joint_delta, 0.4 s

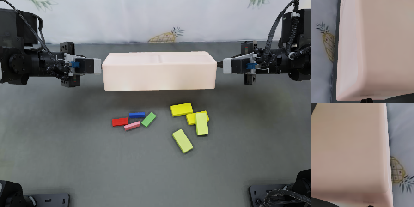R joints 2 91 42 -6 -55 -94, 326 -162 105, 31 82 -47, 77 7 63, 0. L joints -6 92 44 -5 51 88, 329 146 102, 30 -81 -50, -81 6 -58, 0. Camera -4 25 549, 44 -4 -89, -4 -100 2

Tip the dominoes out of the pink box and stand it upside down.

R540540532577464473500 L464560556590523554500
